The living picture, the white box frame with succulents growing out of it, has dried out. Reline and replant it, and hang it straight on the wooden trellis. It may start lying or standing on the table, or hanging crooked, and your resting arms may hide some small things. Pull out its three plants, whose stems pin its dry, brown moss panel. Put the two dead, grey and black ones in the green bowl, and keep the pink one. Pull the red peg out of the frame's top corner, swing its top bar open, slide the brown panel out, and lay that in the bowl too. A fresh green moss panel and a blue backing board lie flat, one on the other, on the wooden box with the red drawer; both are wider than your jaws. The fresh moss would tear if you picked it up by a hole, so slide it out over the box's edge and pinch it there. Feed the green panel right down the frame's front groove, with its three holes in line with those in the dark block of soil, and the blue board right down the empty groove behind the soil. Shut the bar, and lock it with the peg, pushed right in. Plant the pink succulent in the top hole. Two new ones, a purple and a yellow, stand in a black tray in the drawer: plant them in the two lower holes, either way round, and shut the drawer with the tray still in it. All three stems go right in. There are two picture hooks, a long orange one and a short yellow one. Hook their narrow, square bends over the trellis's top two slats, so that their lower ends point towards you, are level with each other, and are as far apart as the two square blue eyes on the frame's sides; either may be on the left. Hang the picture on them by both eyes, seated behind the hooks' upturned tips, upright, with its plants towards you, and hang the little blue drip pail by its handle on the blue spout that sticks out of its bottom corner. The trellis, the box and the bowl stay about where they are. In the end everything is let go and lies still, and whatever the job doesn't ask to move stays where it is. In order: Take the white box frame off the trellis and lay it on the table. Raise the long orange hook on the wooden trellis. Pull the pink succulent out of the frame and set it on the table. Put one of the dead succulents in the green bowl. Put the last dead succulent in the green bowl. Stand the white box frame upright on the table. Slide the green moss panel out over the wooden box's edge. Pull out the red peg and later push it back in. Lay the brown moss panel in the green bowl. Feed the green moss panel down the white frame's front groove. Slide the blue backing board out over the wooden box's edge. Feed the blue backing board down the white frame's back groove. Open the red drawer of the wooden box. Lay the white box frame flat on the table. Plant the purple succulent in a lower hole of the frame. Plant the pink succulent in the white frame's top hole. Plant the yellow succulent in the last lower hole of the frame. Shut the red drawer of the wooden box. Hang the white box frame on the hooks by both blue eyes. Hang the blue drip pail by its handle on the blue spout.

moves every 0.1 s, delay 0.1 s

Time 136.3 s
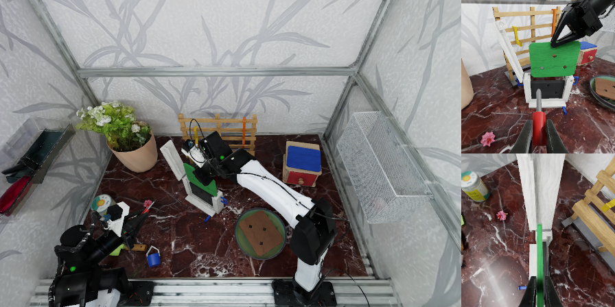C550 R465664367443572539556500583006 L428667328556520580582500443012

R495494503502499503495
R498495501
R500497501
R500498500
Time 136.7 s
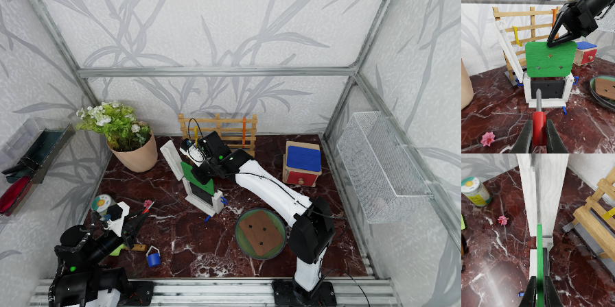C550 R463663368441570540556500583006 L428667328556520580582500443012

hold
hold
hold
hold
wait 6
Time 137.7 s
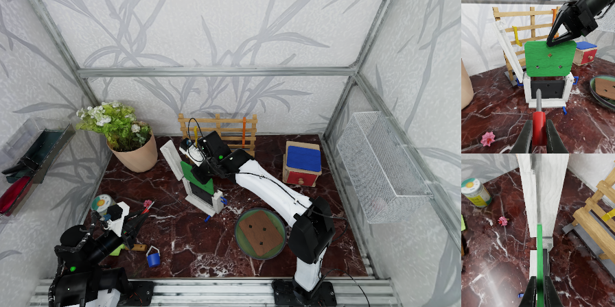C550 R463662368440570540556500583006 L428667328556520580582500443012

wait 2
R502503499
R503505498
R503505498
R503506498
R502505498
R502504498
R502504498
